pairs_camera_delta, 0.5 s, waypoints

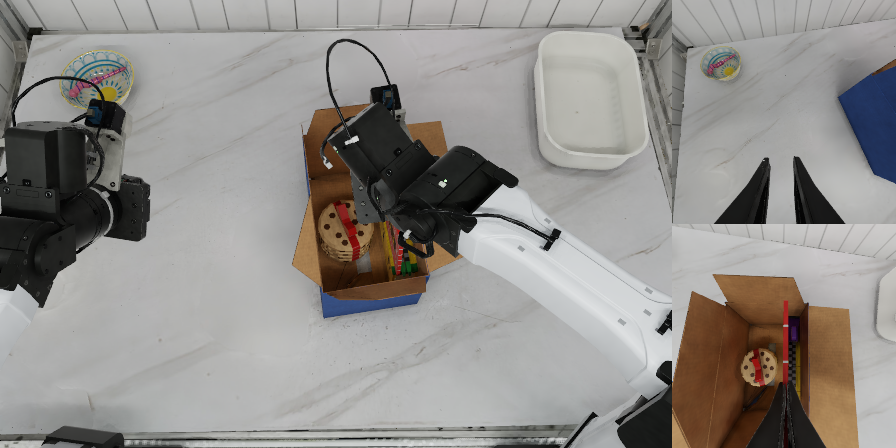R 67 -54 740, -4 -19 98, 99 -15 1, 4. L -252 -41 725, 11 -26 96, 99 15 -7, 25. Camera 846, 0 -40 -91

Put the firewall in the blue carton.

R: position x=-7 y=-5 z=-3 rotation rx=+2.2 ry=-1.7 rz=+2.2 grip=-4 | L: position x=+0 y=+0 z=+0 grip=+1
